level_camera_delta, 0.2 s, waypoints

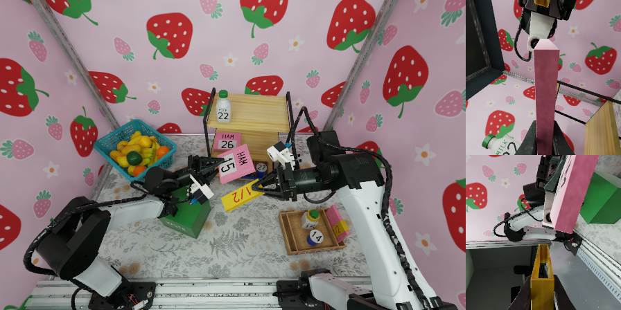R 59 425 241, -96 29 0, 29 95 15, 17. L -36 473 358, 92 -34 19, 36 93 -9, 12. Camera 791, 0 77 63, 100 0 0

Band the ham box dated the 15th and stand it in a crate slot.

R500500500500500500483 L493490482501500498488
